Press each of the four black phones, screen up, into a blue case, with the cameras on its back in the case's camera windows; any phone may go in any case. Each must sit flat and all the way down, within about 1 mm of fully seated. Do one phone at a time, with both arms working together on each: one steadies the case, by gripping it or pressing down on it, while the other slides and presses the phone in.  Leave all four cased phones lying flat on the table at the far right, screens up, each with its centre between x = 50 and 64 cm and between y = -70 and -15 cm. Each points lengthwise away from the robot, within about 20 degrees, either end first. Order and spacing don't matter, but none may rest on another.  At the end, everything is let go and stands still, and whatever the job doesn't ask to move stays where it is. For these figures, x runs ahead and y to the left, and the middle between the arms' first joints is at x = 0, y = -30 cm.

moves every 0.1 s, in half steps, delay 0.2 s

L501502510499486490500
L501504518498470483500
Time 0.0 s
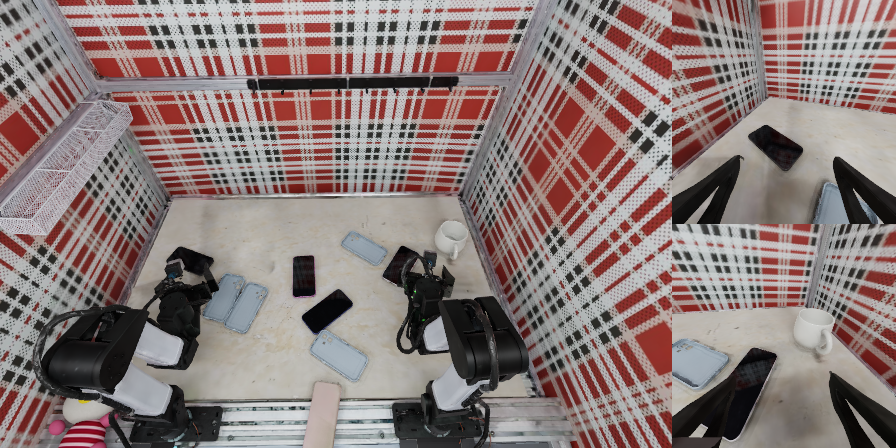C550 R565696377526525593597492476096 L395688371469512594595499531096

L532522535483462475500
L556536546467456470500
L561566528453468481500
L547590504445480496500
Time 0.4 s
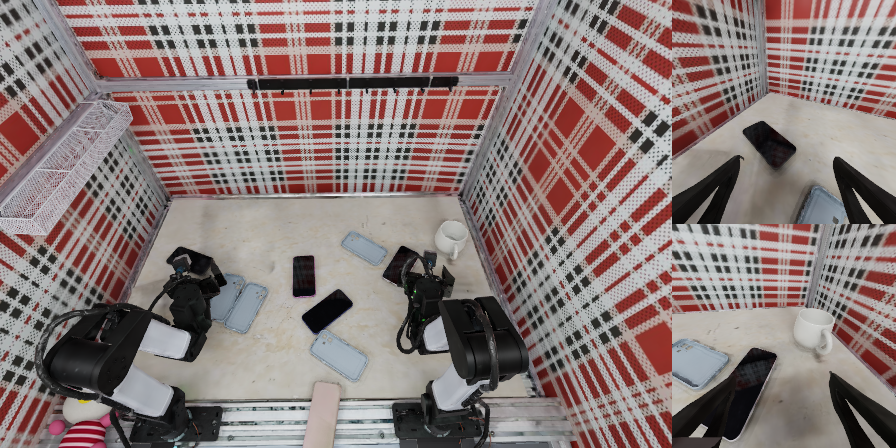C550 R565696377526525593597492476096 L404689377463519591592491539096

L510590478453486505500
L491568476466488507500
L487524485486490505500
L490502498497492503500
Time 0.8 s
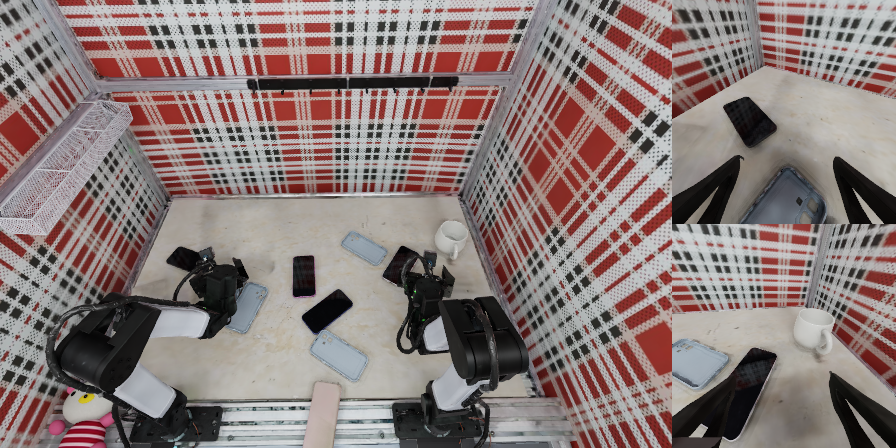C550 R565696377526525593597492476096 L410701377459541582589499545096

L494494503500494503500
L494492503501494501500
L496492504
L498492504
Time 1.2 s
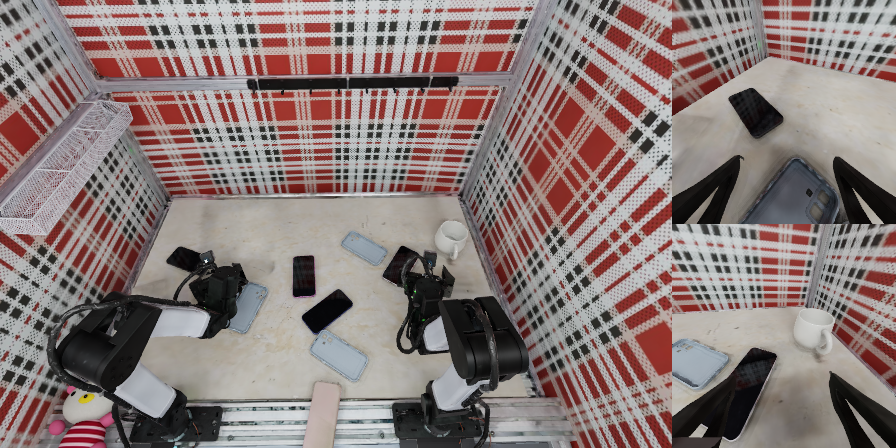C550 R565696377526525593597492476096 L410701377457541580588500547096

L500496503
hold
hold
hold
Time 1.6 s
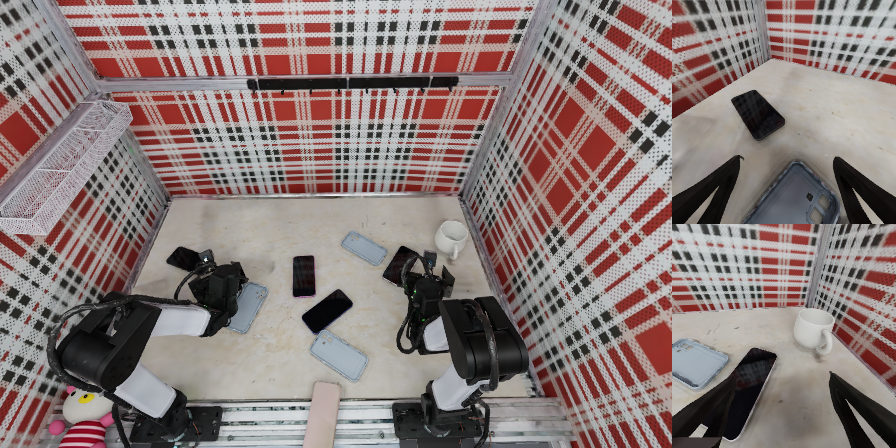C550 R565696377526525593597492476096 L409700377456541580588500548096

R467502517496478501500 L491494517502490490500
R433504537493456504500 L481486533502478482500
R406500554489426502500 L469484550500460470500
R390494563484406501500 L454492550493444463500
R398498560478396493500 L440520535475434458500
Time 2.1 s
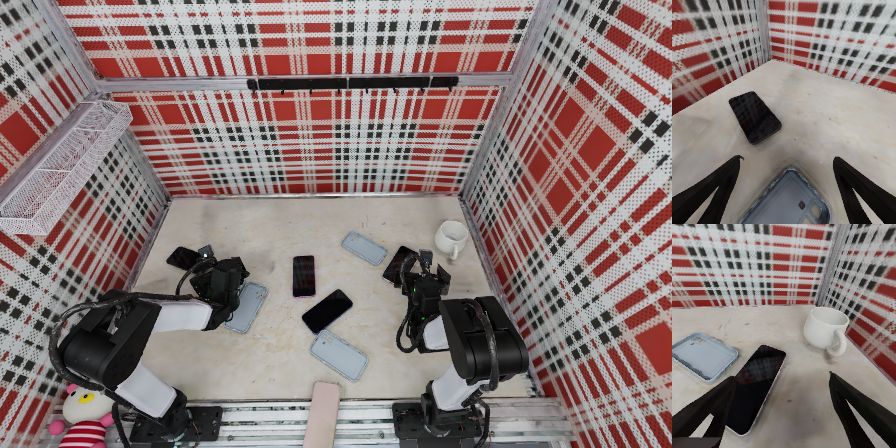C550 R558696381510528595599493492096 L409697383453542578584492554096

R403506551474390486500 L430546515458428457500
R412520545468392480500 L424570485445432463500
R419536539464394476500 L425584460436440469500
R422558528457404474500 L436588442437458476500
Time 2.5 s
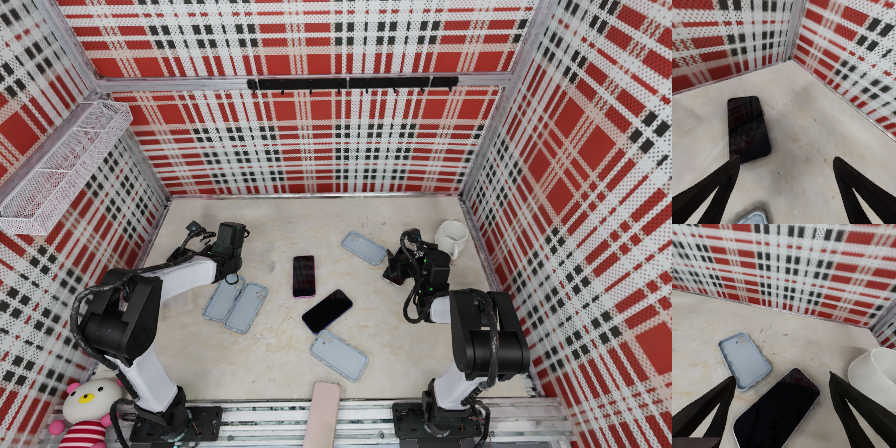C550 R547691396464537586589486543096 L399695397440559553554481582096

R426576514450414475500 L449578441446470482500
R436594486445438485500 L468556448462484488500
R445606463442458493500 L486536461475494493500
R456586448452474501500 L496522471485498495500
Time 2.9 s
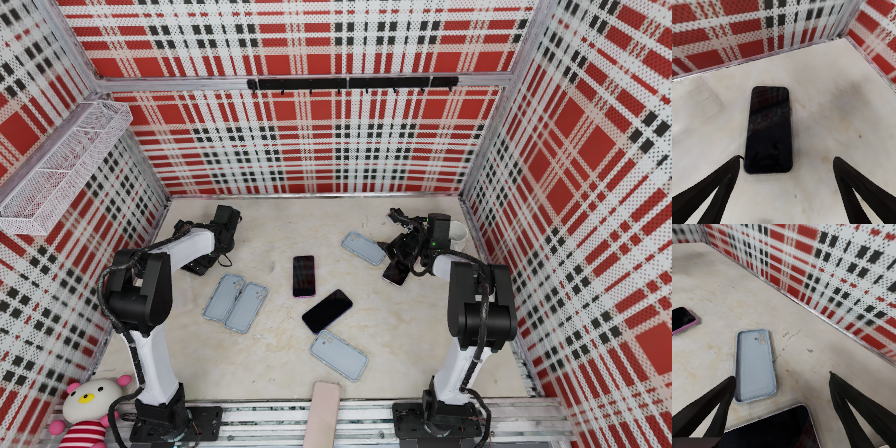C550 R540695406445553564568483572096 L392704394438572531540494592096

R469554458467484503500 L497518479487500495500
R483520472481490503500 L497516481489500497500
R487502485491492505500 L497516481489500497500
R486500491494494505500 L497516481489500497500
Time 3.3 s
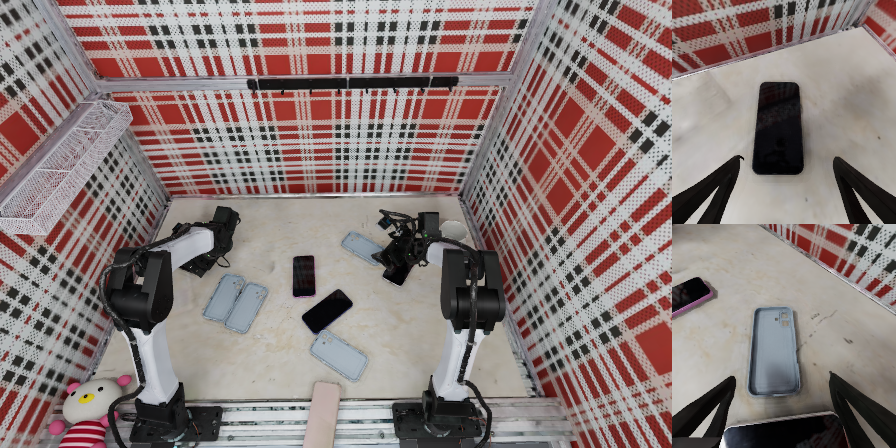C550 R536706401441565549561496579096 L392705392438573529539497592096

R486500491494494505500 L496514484492500497500
R489500494496494504500 L496512487493500498500
R490502495496496504500 L498510491
R493504495 L499508493
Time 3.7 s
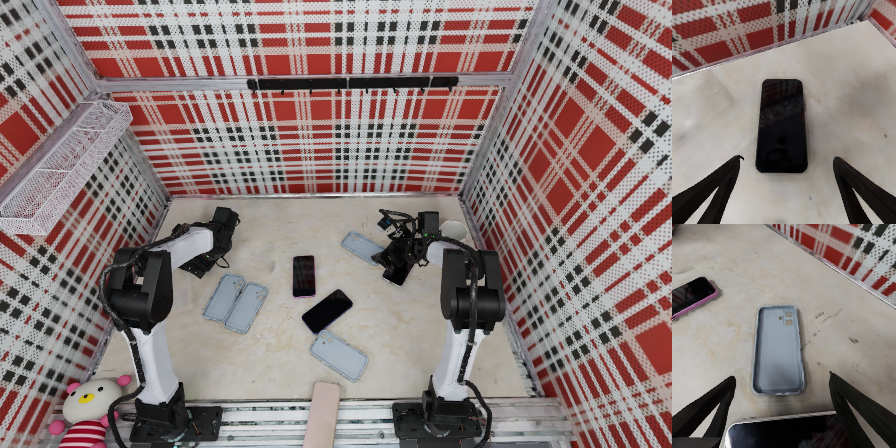C550 R535705400440565547560498580096 L391705391439575527539498592096

R496506496 L499508496
R499504499 L499506496
L499504496
L499504496
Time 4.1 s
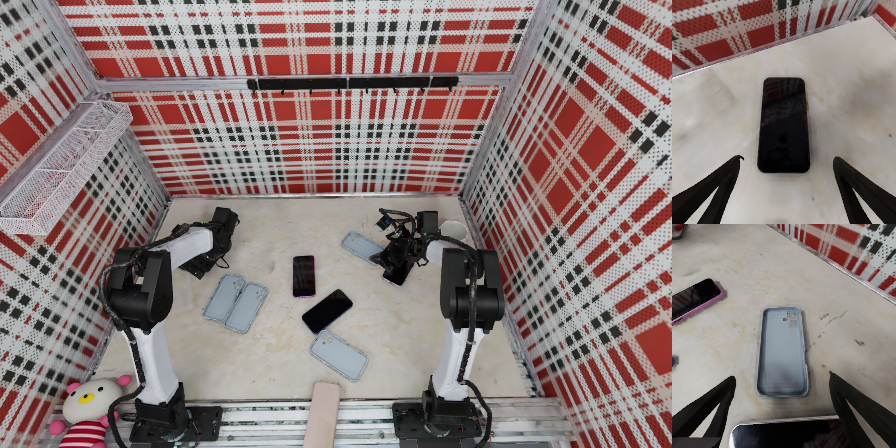C550 R534706399438565545559500581096 L391706391439575526539499592096

hold
hold
hold
hold
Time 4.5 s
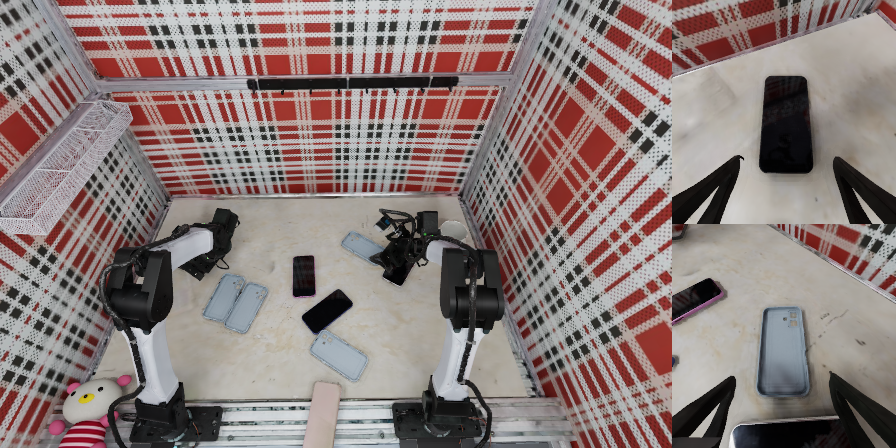C550 R534706399438565545559500581096 L391707390439575526539500592096

R501512504504500499500 L500512508504500499500
R500526508509498498500 L499528514507500499500
R500546506507498499500 L499544514507500499500
R500560500 L499554511
R500558492501498499500 L501544510503502500500
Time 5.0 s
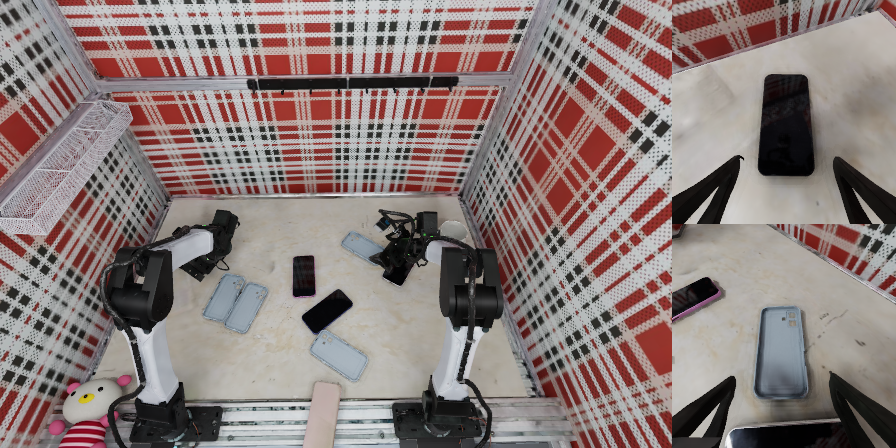C550 R534710401438564546558498581096 L391712390439575526539500592096

R499548490500498500500 L500532508
R499526493 L501514510503502500500
R499512493501498499500 L500508506
R500508492 L501506504
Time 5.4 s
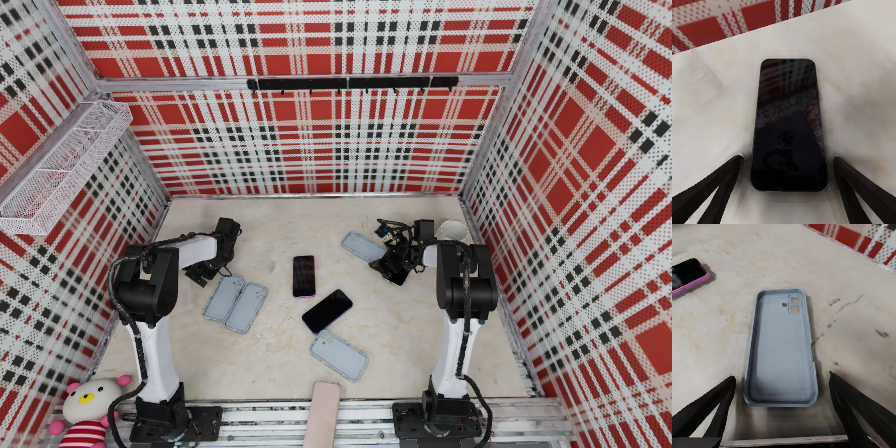C550 R534716400438565544558500581096 L391716390439575526539500592096

R500508492 L501506504
R500508492 L501508504
R500508492 L501506504
R500508492497500500484 L501506501500500500480
R501510489497500500484 L501506501499500499480
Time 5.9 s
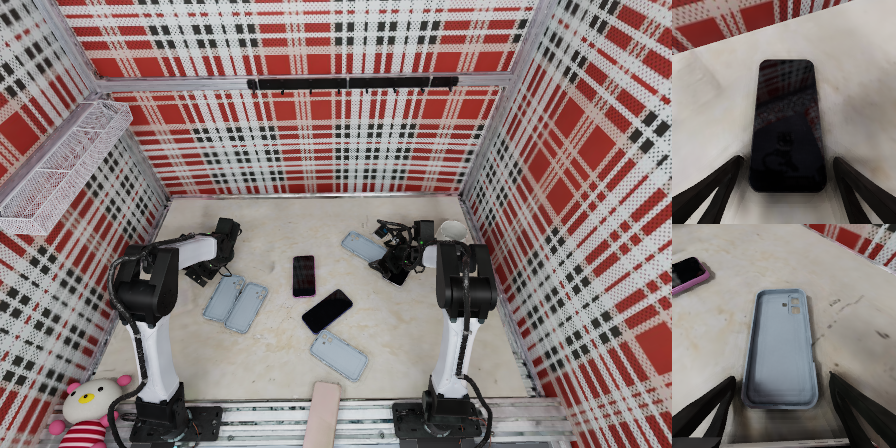C550 R534716400438564545557499582096 L391716390439575526539500592096

R503504492497502500474 L500502497499500499472
R506498495497502497482 L503496494496500498482
R507496499499504496489 L503482492494500497489
R508494500499504496489 L502468490493500498490
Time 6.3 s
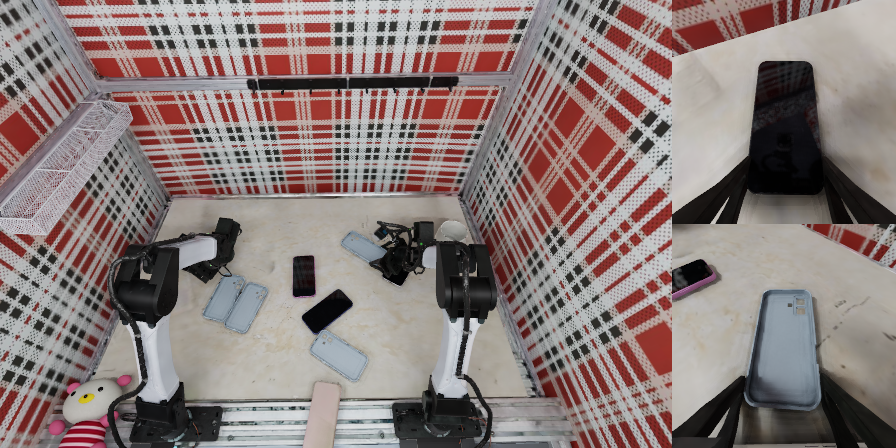C550 R533716399436563543556500583074 L390716391438574527539500592071

R508494500499504496489 L503450494497500497490
R508494500499504496490 L504434502502500496490
R508494500499504496490 L504436504
R508494500499504496490 L503440506506500497490
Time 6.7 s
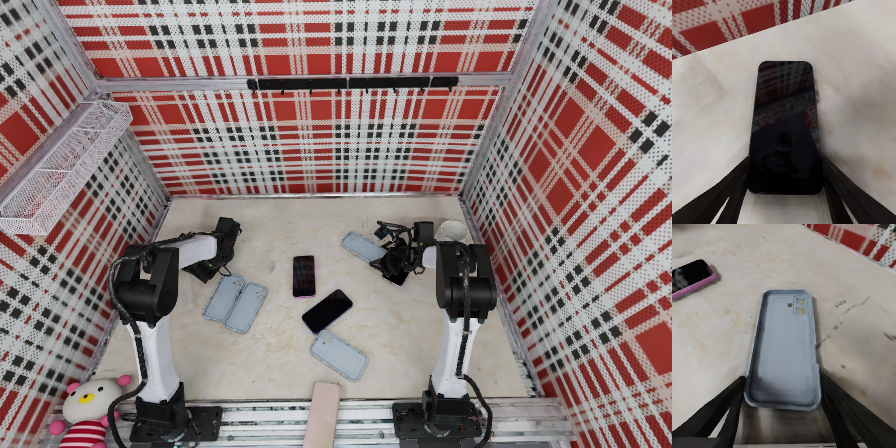C550 R533716399436563543556500583074 L390715390439575524540503592071

R508494500499504496490 L503442506509500498490
R508494500 L502442509510498499490
R507494499 L502442509510498499490
R506496500 L502444509510500499490
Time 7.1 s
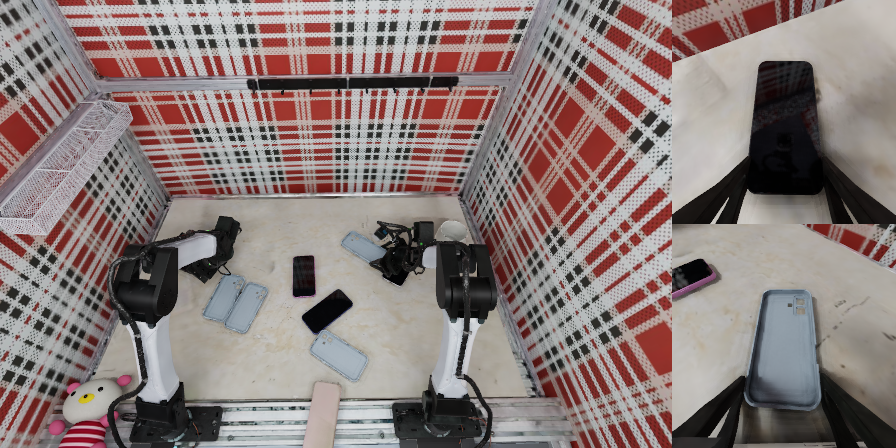C550 R534716399437564544557500582074 L390715389439576523540504592071

R504496502 L501446513511498501490
L498454515513498502490
L498468515511498503490
L495486507506498503490
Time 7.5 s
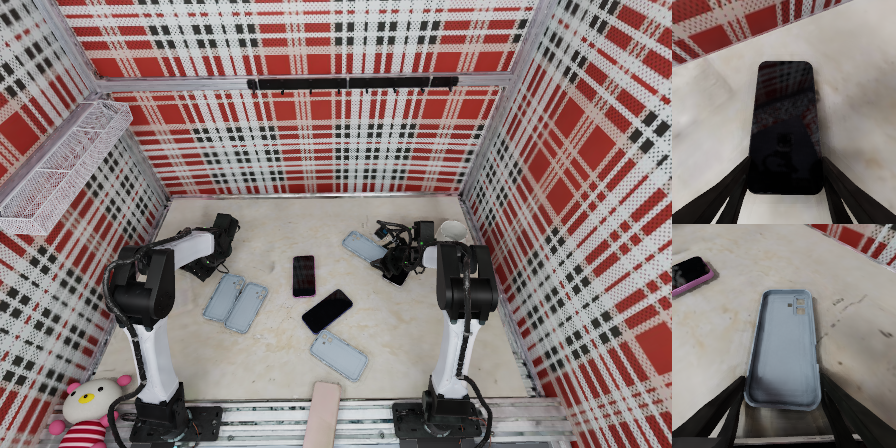C550 R534716399438565544557499582074 L391710390441577524540502592071

L496498501
hold
hold
hold
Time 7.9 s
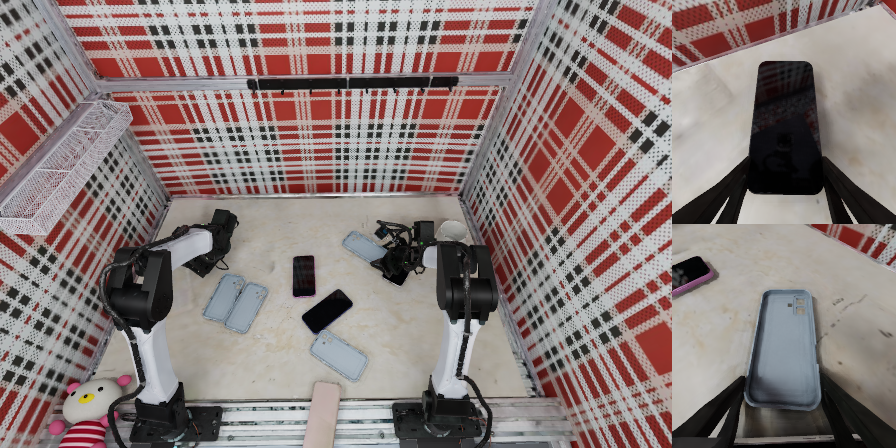C550 R534716399438565544557499582074 L391708390441576526539500592071

hold
hold
hold
hold
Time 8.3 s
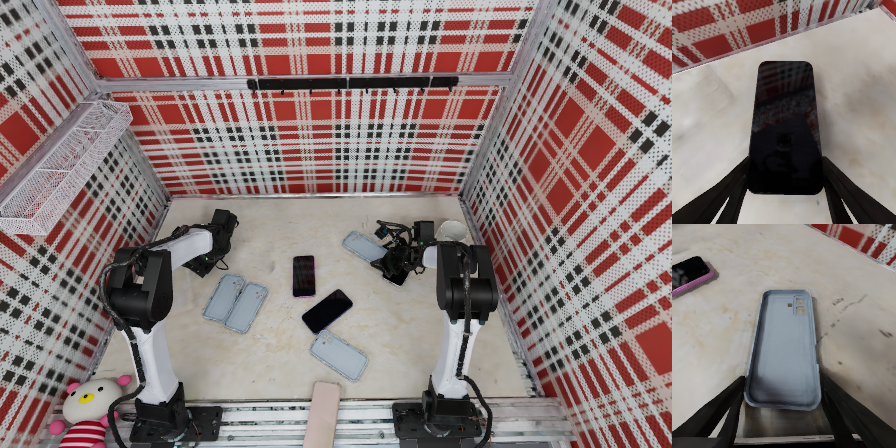C550 R534716399438565544557499582074 L391708390440576526539500592071

hold
hold
R483450511515488502490 L518482514501520501490
R464402520528476504490 L534462528503540500490
R443378500540442502490 L577440525504570502490
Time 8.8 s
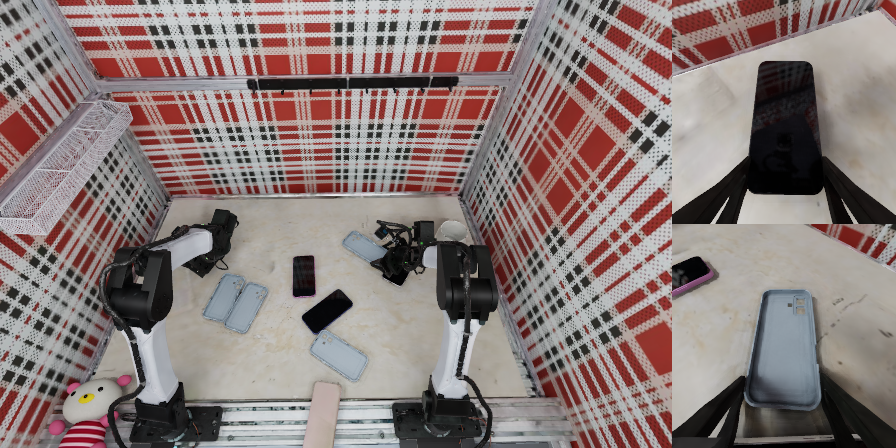C550 R534716398438565544557500582074 L391707391439575526540500592071

R422366479547408501490 L617424515503594500490
R413422422520394504490 L650434504500614500490
R414486367484392504490 L661450502497624500490
R424556363472418502490 L656476493492628500490
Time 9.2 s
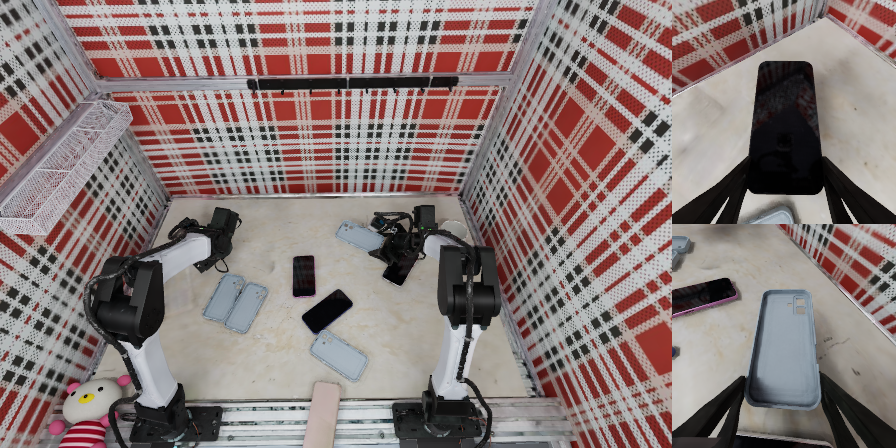C550 R528697401429560536530480593074 L403696392451573548570500572071

R436602382469444499490 L653492487489630499490
R465600429480472502490 L660492479486636494490
R488580478494492505490 L668486471486642488490
R504572496494500505490 L672470475494644487490
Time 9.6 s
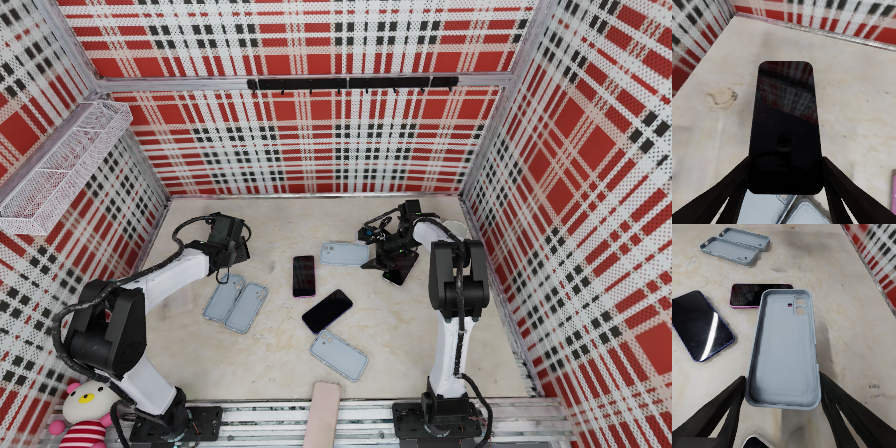C550 R518704385424565505497490599074 L422694388482577561597505522071

R509574492490502501490 L672462475501644486490
R509568483484502501490 L668452479506640489490
R505560476480500502490 L665442488510638488490
R502544479483500502490 L665454491513636491490
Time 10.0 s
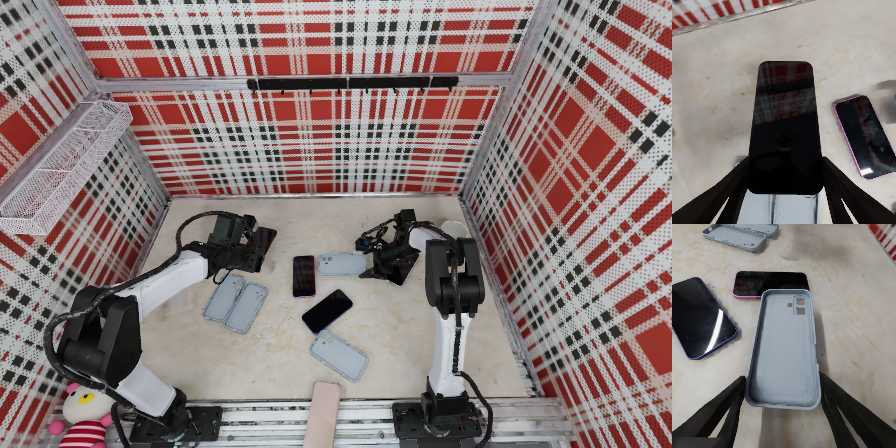C550 R519712385425566504498491600074 L444690385524581553589503455071

R501534480484500504490 L661478483509636495490
R502528482486500505490 L663506473503634497490
R502526482486500505490 L663520471500632497490
R501526483487500504490 L660544462492618497490
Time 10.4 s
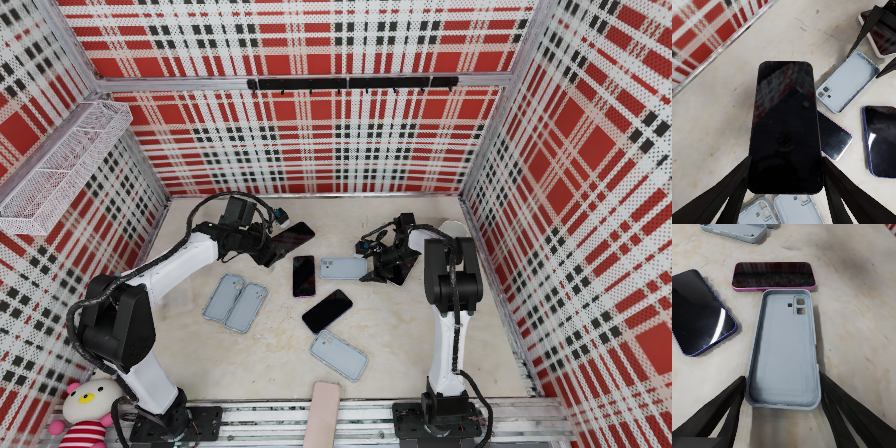C550 R519713384425566503498493600074 L462686387545581537555508417071

R499526484487500504490 L655564450485604498490
R499526484487500504490 L613582449475568499490
R499526484487500504490 L573590450469536499490
R499524484488500505490 L535562458473518495490
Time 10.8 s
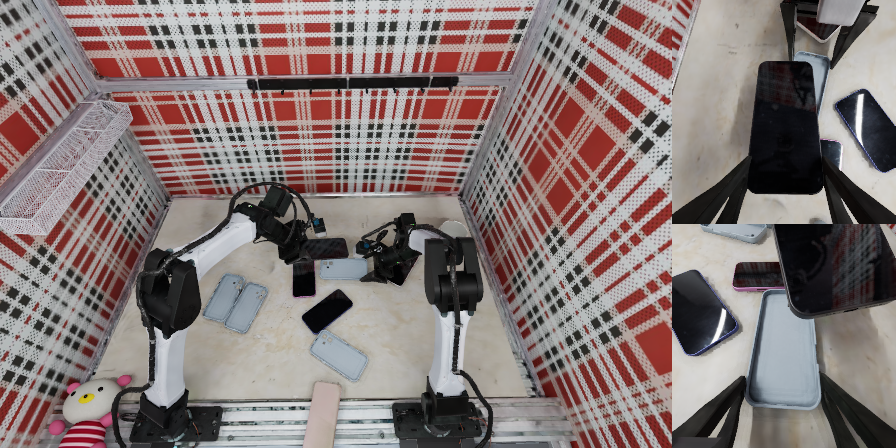C550 R519713384425566503498494600074 L484695387550586512510508401071

R499514490493500504490 L521526473481510488490
R499506493 L522502483488508484490
R499504493 L523496487489508483490
R499504493 L523496487489508483490
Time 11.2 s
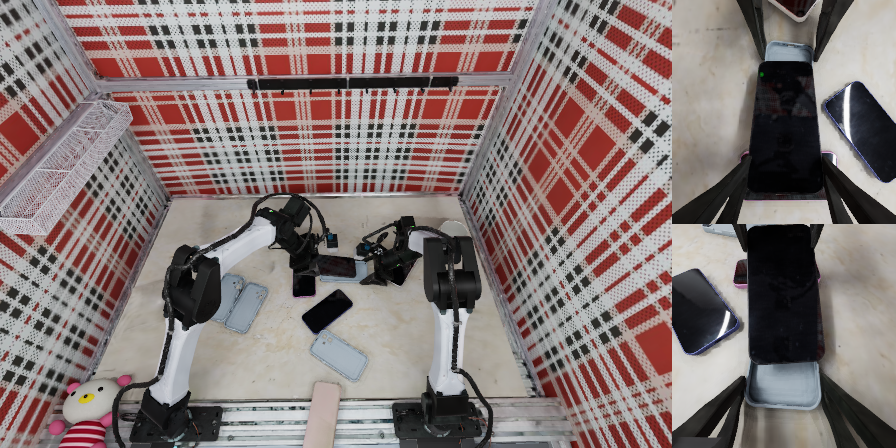C550 R519716383424565500498497600074 L486703383546589503505501400071

R497504494 L523496487489508483490
R499504496 L523496487489508483490
L522496485491508484490
L518498487492506485490
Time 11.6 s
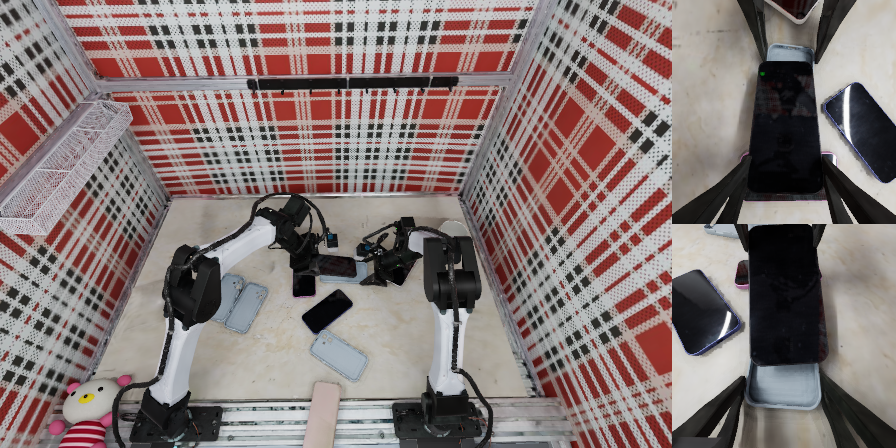C550 R519716382424565500498498600074 L487703383548588502504500400071

L515496489495506488490
L512496492496504493490
L506498495
hold
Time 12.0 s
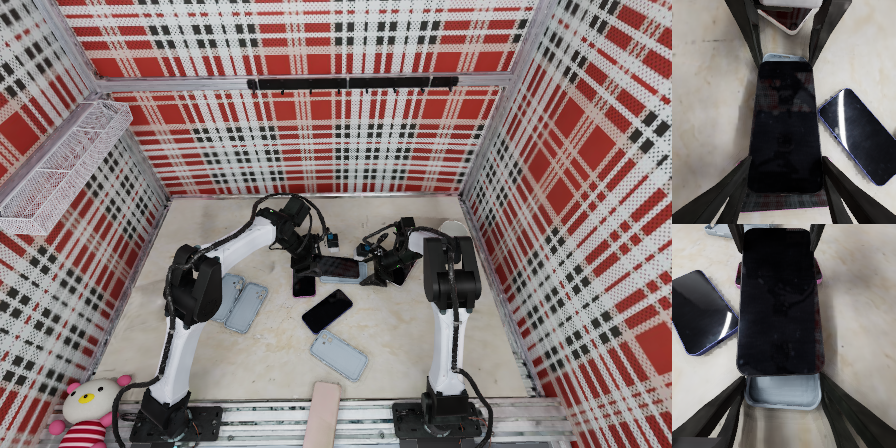C550 R519716382424565500498499600074 L488702382552585498502497400071

hold
hold
hold
L510506508503504500490
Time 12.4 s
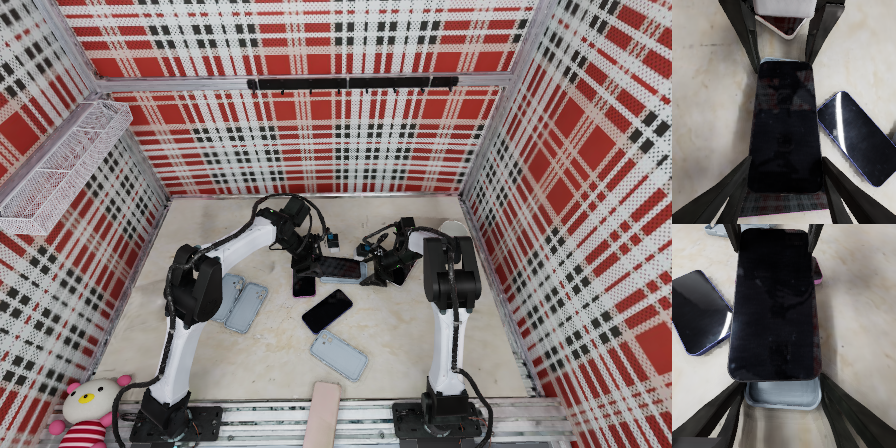C550 R519716382424565500498499600074 L489702381553585498502496400071

L518510514504508502490
L523524517507510502490
L522536512506512503490
L513538502504508504490
L511536501504506504490
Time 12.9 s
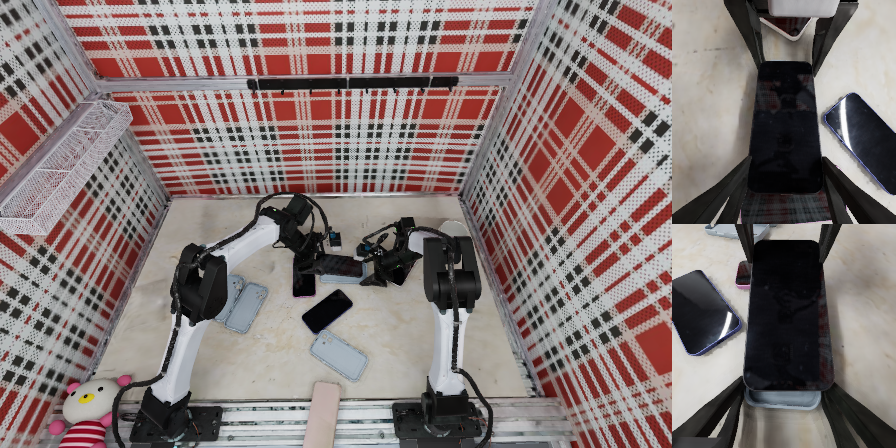C550 R519716382424565500499499600074 L491705384553585498498498400071

L510532499
L509532498
L509532498
L509532498
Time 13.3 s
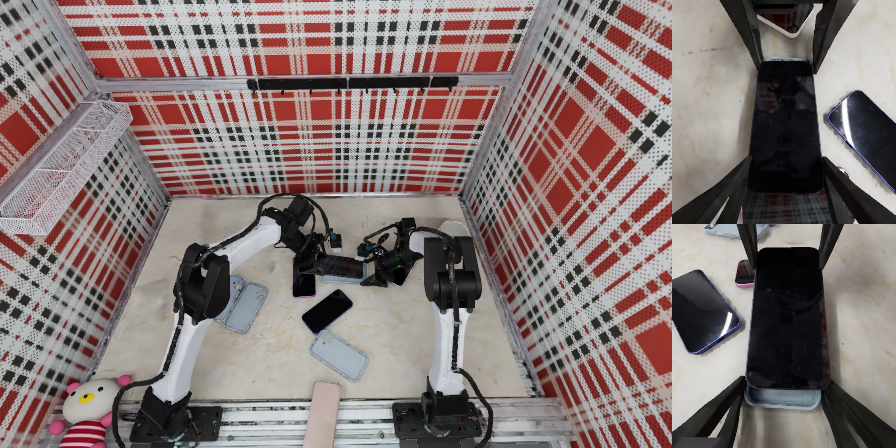C550 R520716382424565500499499600074 L491706385553585498497499400071

L509532498
L509532498
L509530498
L507530496
L513530496
L520530495
L526530496
L531532496
L531530496
L529530496
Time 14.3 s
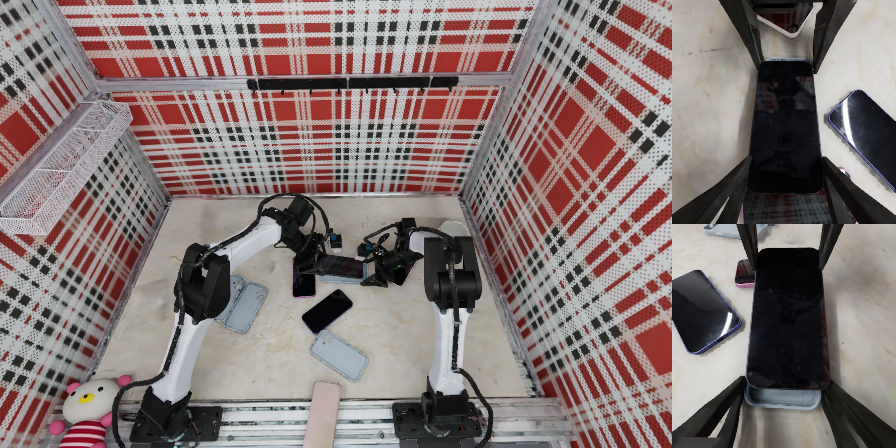C550 R520716382424565500500500600074 L491706385553585497496499400071

L526538496503500497490
L524544497502500490490
L523550495501502486490
R496498501 L520546495502502485490
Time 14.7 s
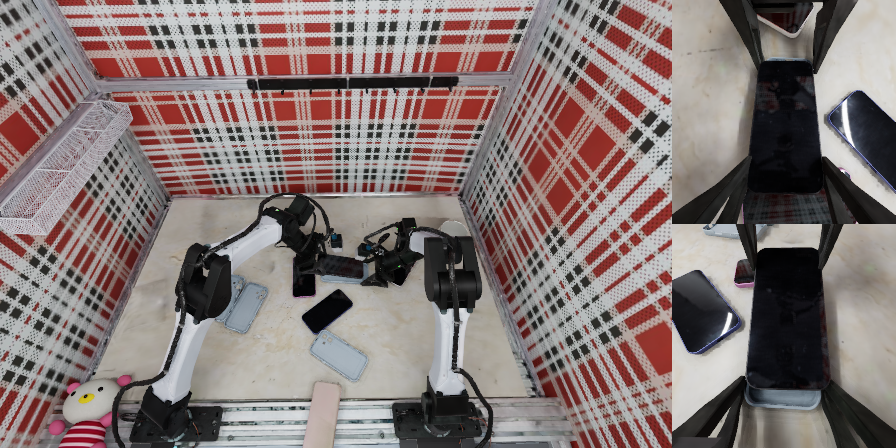C550 R520716382424565500500500600074 L491707385554584497496499400071

R496498501 L521532497505502487490
R496498501 L523522498506502492490
R496498501 L523514498506500497490
R496498501 L523510495506500497490
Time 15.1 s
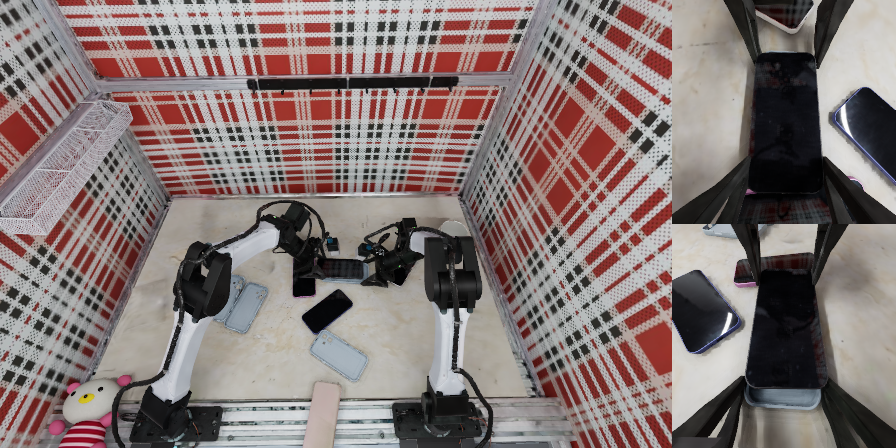C550 R520716382424565500500500600074 L491712385560580495496497400071

R496498501 L523510495506500497514
R496498501 L523510495506500497514
R496498501 L521506497504500499510
R496498501 L505510493
